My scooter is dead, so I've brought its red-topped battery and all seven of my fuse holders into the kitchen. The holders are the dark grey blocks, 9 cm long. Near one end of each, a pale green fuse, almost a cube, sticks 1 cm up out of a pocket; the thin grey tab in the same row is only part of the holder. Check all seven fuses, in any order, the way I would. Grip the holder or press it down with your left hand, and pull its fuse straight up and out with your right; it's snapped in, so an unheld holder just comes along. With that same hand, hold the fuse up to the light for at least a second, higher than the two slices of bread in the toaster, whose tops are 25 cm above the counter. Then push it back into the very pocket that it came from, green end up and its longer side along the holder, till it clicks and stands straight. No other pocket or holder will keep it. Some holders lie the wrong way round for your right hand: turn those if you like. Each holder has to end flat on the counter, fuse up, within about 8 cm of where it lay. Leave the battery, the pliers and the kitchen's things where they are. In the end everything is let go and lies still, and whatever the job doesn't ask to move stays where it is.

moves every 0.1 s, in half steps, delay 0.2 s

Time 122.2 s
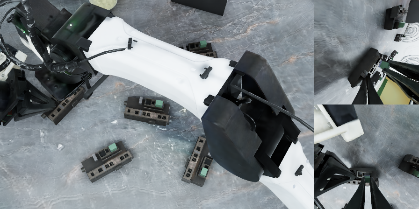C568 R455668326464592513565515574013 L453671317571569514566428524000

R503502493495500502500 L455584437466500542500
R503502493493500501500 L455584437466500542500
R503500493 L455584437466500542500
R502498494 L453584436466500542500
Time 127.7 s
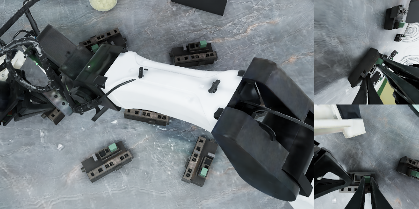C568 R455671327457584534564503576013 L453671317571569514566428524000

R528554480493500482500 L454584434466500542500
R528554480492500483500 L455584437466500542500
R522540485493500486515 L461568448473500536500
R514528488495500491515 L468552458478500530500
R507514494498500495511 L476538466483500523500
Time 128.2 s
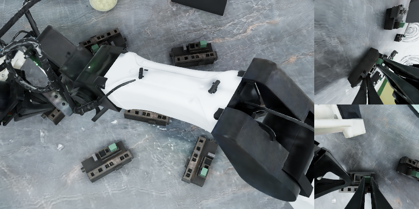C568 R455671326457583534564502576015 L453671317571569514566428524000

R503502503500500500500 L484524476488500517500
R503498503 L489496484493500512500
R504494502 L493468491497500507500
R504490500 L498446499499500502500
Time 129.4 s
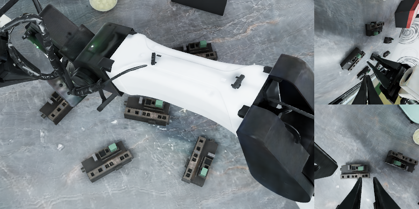C568 R464662329465587534570500571027 L451651325566575509570435530000

R526468555512534512500 L516490559479494508500
R519472556516534513500 L519496552476494509500
R515476557516532513500 L525498559479494508500
R505478554517528516500 L524504550483494508500
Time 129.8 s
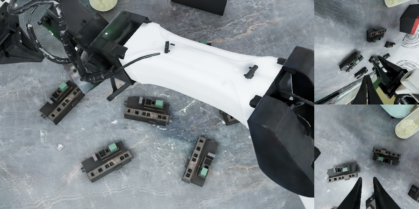C568 R470663334471588539579499561027 L452650333562579501573442537000

R493478551519524517500 L522506536487494505500
R489484545517520516500 L520504530489496504500
R485488539515518515500 L519504528492496503500
R486492538514516513500 L515502526495496502500
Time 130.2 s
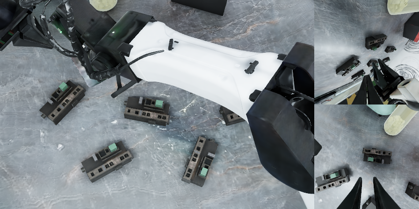C568 R474665339476586544585498552027 L455653341558581494575450543000

R487496536512514512500 L515498522
R489502535511514509500 L514498523497498501500
R489508535511512509500 L516498524497498501500
R490510533509512508500 L517500525
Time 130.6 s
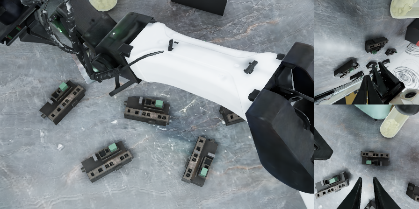C568 R473665341476584548588499548027 L457655344556582491575453547000

R491506531509510508500 L514498517
R488500528509510508500 L512494514
R487494525509508508500 L508492512
R487494525509506508500 L508490512
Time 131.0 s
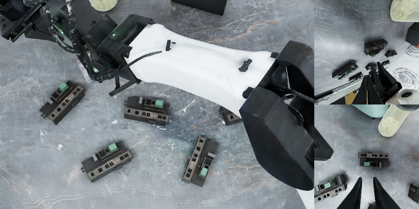C568 R474667342477584548589499545027 L458656345555583490576455547000

R486494522510506507500 L508492512
R486494522510506507500 L508492512
R489494519508506506500 L507494509
R489492515507504505500 L507496505
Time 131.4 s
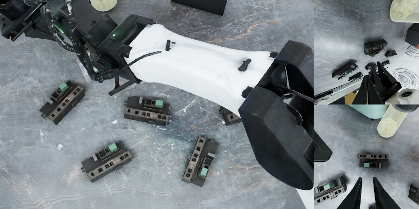C568 R474667343477584550590499544027 L458656346555583490576455548000

R492488509505502504500 L504498502
R492490508 L504498502
R494490504
R497494503
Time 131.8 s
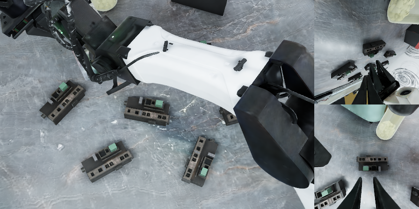C568 R473667345477582553591499542027 L459655347555583491575455547000

hold
hold
hold
hold
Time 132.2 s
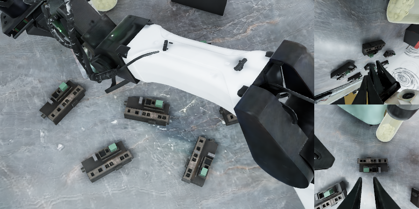C568 R472666346476581553591499542027 L459655347556582491575454547000

R493500510496500498500
R487500520
R485502524493500497500
R498510510491498496500
R506522496490498493500
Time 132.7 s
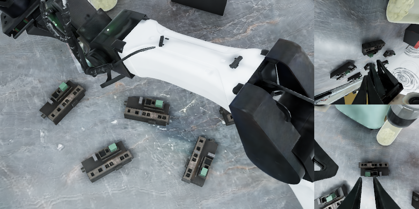C568 R469664350475580554591500541027 L459655347556582491575454547000

R507528488490496493500
R504530486492496494500
R503532488493496497500
R502524490494496498500
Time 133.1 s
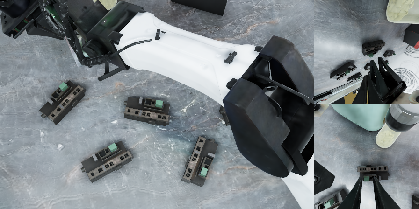C568 R470666351477582553591500541027 L459655347556582491575454547000

R502524490496496498500
R502530490494496498500
R503530488494496498500
R503528488494496498500
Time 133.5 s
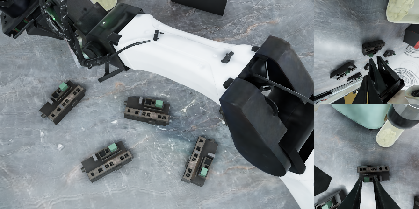C568 R469667351477582553591500541027 L459655347556582491575454547000

R503524488494496498500
R503524488494496498500
R503522488494496498500
R504522486494496498500
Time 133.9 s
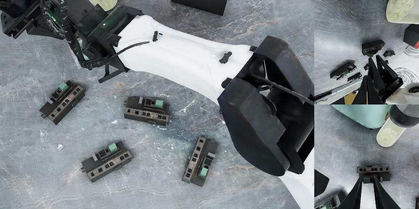C568 R469668351477582553591500541027 L459655347556582491575454547000

R505520489494496498500
R503512493
R499504497
hold
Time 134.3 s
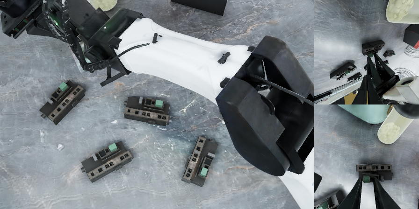C568 R470671350477583551591500542027 L459655347556582491575454547000

hold
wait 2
R502500501500502500494
R502500501500502500494
R502500501500502500487
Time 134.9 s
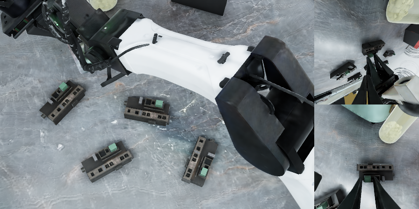C568 R470671349476583550591500543025 L459655347556582491575454547000

R502500501500502500488
R502500501500502500490
R500500500500500500492
R502500501500500500493
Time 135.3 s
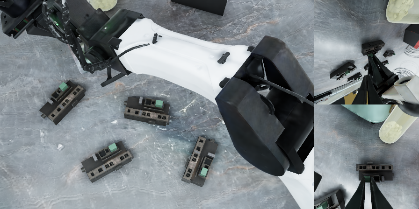C568 R470671349476583550591500542013 L459655347556582491575454547000

R500500500500500500495
R500500500500500500504
R505500493500484500500
R507502488500468500500
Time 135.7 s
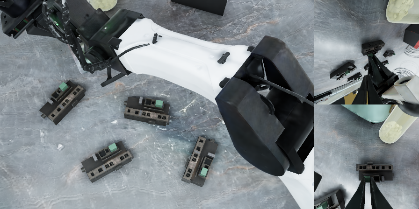C568 R470671349476583550591500542013 L459655347556582491575454547000

R511502481498454499500
R513502475497446497500
R515502470495442496500
R517502466496438494500
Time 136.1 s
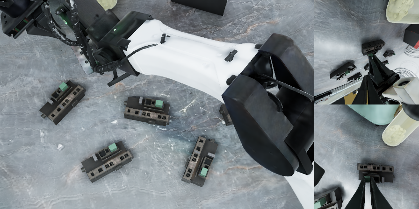C568 R470671349468582549585501553013 L459655347556582491575454547000

R517502461494438493500
R517502460494436493500
R518502458494436493500
R519504456494436493500
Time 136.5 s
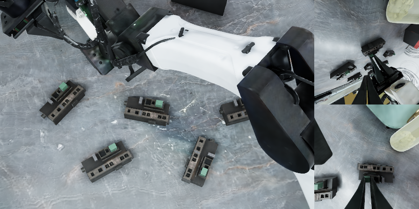C568 R471671348456581538566501575013 L459655347556582491575454547000

R518502453494436493500
R520502450492434492500
R520502450492434492500
R520502450492434492500
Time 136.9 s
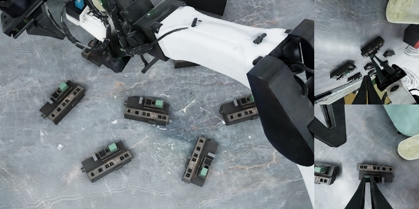C568 R472671347448581528547499588013 L459655347556582491575454547000

R516502453492434494500
R512502457493434497500
R509502460492434499500
R511502459492436499500
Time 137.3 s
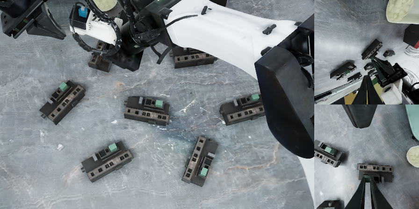C568 R475671343445583513521499598013 L459655347556582491575454547000

R511502459490436498500
R514502458490436498500
R515502456488438497500 L522514494
R517502455488444497500 L541526491
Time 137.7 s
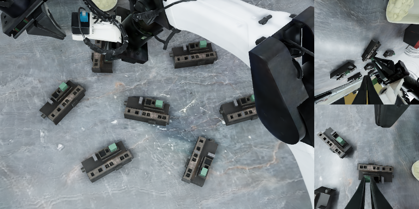C568 R476671342444583496489498599013 L459655347556582491575454547000

R516502457488452497500 L552536485
R518502458486466496500 L538526488
R517502460486472496500 L526518496
R517502461486476496500 L520514500
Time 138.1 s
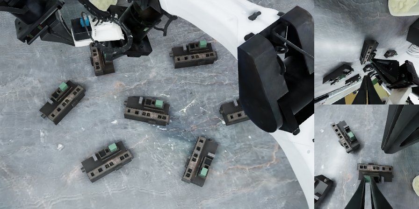C568 R476671341446583485468496595013 L467660344556582489576455546000

R513502464486478498500 L519514495
R512502466486480498500 L520512494
R512502466485482495500 L520508494
R514502467485484495500 L516506494
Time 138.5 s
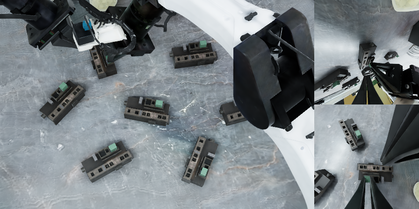C568 R477671340448583480459496591013 L470662345556582490576455547000

R514502467485486495500 L511506494
R514502469486486496500 L512506492
R514502469486486496500 L512506492
R513502471486490496500 L508502492
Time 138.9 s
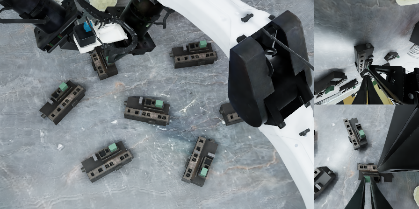C568 R477671340450583477454497589013 L472664344556582490576454547000

R513502471486492496500 L502500494
R512502472485496495500 L498496495
R510502472485496495500 L498496495
R508502475486498496500 L496496494
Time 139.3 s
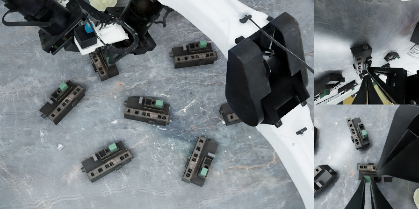C568 R478671339451583475451497587013 L474665344556582491575454547000

R508502477488498497500 L496496494
R505502483492500499500 L498496495
R502500490 L499492497
R500500496 L497490501
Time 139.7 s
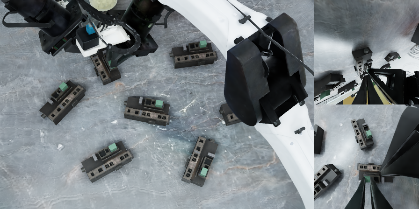C568 R479671337452583470450502587013 L473666343556582490575455548000

L499490502
L499494502
hold
hold
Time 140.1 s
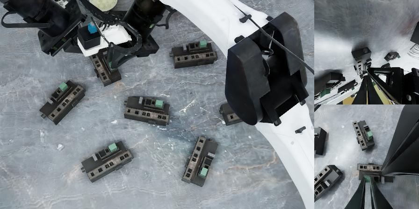C568 R479671336451581469450503587013 L473664343556582491575454547000

hold
L501514507497500501500
L505528513
L505536513
L503546512
L500550511
L499548506
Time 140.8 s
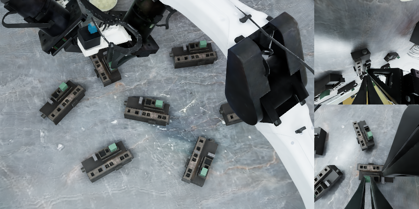C568 R479671336450581469450503587013 L474665344556582492575454547000

L497546501
L495544496491500505500
L492542492491500507500
L490542487489500510500
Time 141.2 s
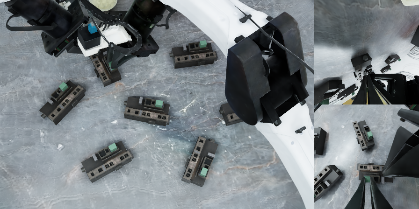C568 R479671336450581469450503587013 L474669345556582492575453547000

L487542486486500512500
L487540486486500512500
L488538486487500510500
L492532488490500509500
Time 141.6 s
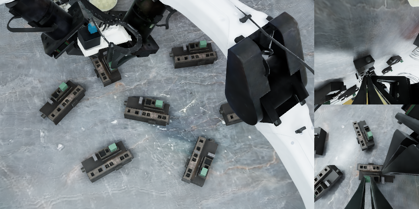C568 R479671336450581469450503587013 L473670345555583492576455547000

L491532490491500507500
L491530490491500507500
L491532490491500507500
L491530490491500507500
L493528491491500507500
L491528490491500507500
L491528490491500507500
L493528491493500506500
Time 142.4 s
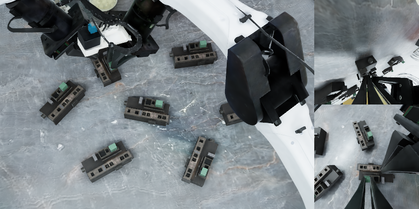C568 R479671336450581469450503587013 L473671345554583490576456548000

L493528491493500506500
L482554477487502516500
L469580465480502526500
L458602451476504535500
R500492500503506497500 L459602454476504535500
R497482501503514499500 L459600454477504534500
R497460503504514502500 L459600454477504534500
R495436502504510502500 L460600452477504534500
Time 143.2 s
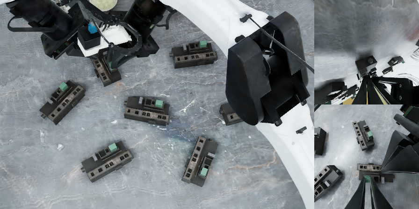C568 R479671336450581470452502588013 L473671345554583490576457548000

R495408502509506508500 L459600454477504534500
R495378502517504516500 L459600454477504534500
R495356502523502523500 L459600454477504534500
R494334504529502530500 L459600454477504534500
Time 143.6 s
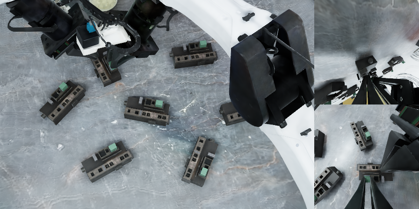C568 R479670336450582472455503589013 L473671345554583490576457548000

R488336512532502536500 L459600454479504534500
R487352516532502536500 L459600454479504534500
R481360518532502538500 L459600454477504534500
R480358520532500538500 L459600454479504534500
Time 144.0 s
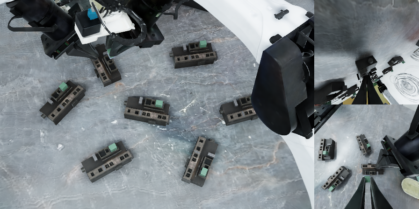C568 R480651334443580480455490589013 L473671345554583490576457548000

R482354521533500540500 L459600454479504534500
R485348520535500541500 L459600454477504534500
R486342518535500541500 L459600454477504534500
R485346515533500540500 L459600454479504534500
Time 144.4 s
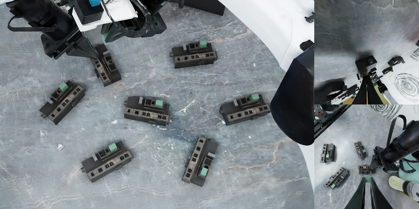C568 R479639335435575487457478587013 L473671345554583490576457548000

R486372513529500534500 L459600454479504534500
R486378513527500533500 L459600454479504534500
R487382514526500531500 L459600454477504534500
R488384512526500531500 L459600454479504534500
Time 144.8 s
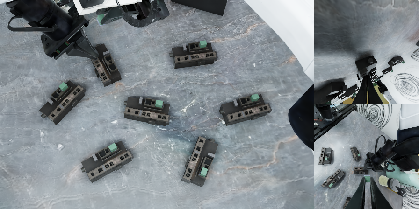C568 R479628336429570492459468585013 L473671345554583490576457548000

R490384513526500531500 L459600454479504534500
R491384511526500531500 L459600454479504534500
R491388511525500528500 L459600454479504534500
R492394509525500528500 L459600454479504534500
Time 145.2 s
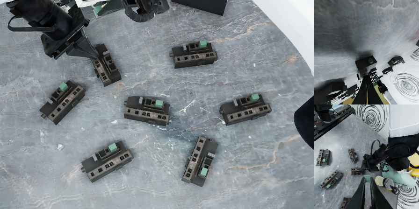C568 R478623336426567495461463584013 L473671345554583490576457548000

R492396509524500526500 L459600454479504534500
R492396509524500526500 L459600454479504534500
R492398508524500526500 L459600454479504534500
R492402508522500525500 L459600454479504534500
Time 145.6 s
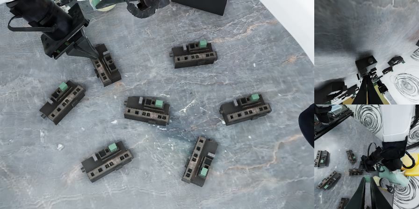C568 R478620337424565497462460583013 L473671345554583490576457548000

R493406506520500524500 L459600454479504534500
R493412506520500524500 L459600454479504534500
R495414507521500522500 L459600454477504534500
R495414507521500522500 L459600454479504534500
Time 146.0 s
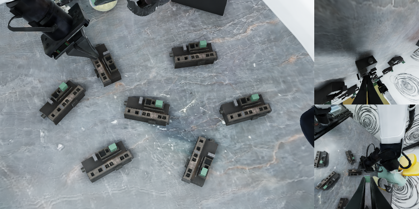C568 R478618337423564498463458583013 L473671345554583490576457548000

R495418507519498521500 L459600454479504534500
R496430505516498518500 L459600454479504534500
R496448505512498514500 L459600454479504534500
R496474505506500507500 L459600454479504534500
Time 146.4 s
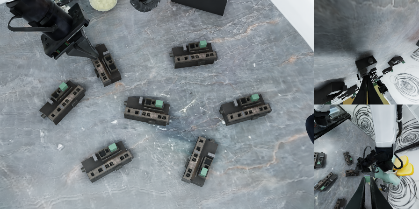C568 R477612338420560501465453581013 L473671345554583490576457548000

R497494503 L459600454479504534500
R498504504 L459600454479504534500
R499508502 L459600454479504534500
R499508502 L459600454479504534500
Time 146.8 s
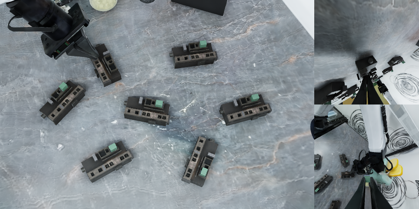C568 R477606338417556503468447579013 L473671345554583490576457548000

R499508502 L459600454479504534500
R499508502 L459600454479504534500
R499508502 L459600454477504534500
R499508502 L459600454477504534500
R499508502 L459600454479504534500
R499508502 L459600454479504534500
R499506502 L459600454479504534500
R501506503 L459600454479504534500
R501506503 L459600454479504534500
R501508503 L459600454479504534500
R499508502 L459600454479504534500
R499508502 L459600454479504534500
R499508502 L459600454479504534500
R501506503 L459600454479504534500
R501506503 L459600454479504534500
R500506500 L459600454479504534500
L459600454479504534500
L459600454479504534500
L459600454479504534500
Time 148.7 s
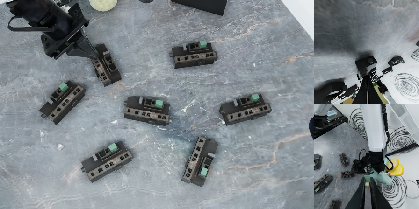C568 R477607338417556503468448579013 L473671345554583490576457548000

R500530500498500490500 L459600454479504534500
R501562498496500483500 L459600454479504534500
R502586501493500475500 L459600454479504534500
R503604499491500470500 L459600454479504534500
R500610496492500468500 L459600454479504534500
